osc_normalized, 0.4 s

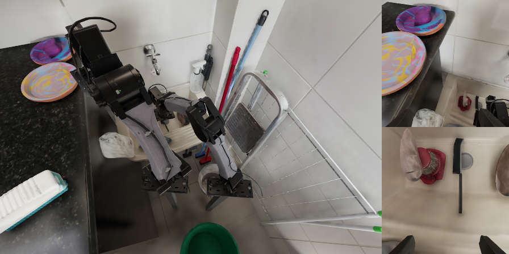R 348 215 238, 26 22 -94, 46 -89 -8, 67. L 183 314 707, 65 59 -49, 67 -74 0, 69. Camera -182 39 1055, 51 1 -86, 6 -100 2

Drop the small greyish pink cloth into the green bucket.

[0.096, 0.262, -0.089, 0.034, -0.061, 0.046, -0.45, 0.000, 0.000, 0.000, 0.000, 0.000, 0.000, -0.51]
